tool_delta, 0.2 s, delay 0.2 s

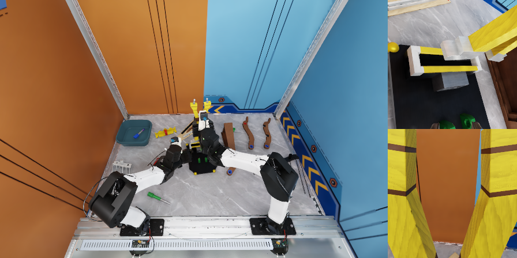R 25 596 571, -13 -2 99, 99 2 13, 57. L -35 767 476, 48 50 72, 79 -60 -11, 26. Camera 876, -1 76 64, 100 1 0

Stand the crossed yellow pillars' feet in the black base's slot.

R492501497500497497459 L502504499498501500499
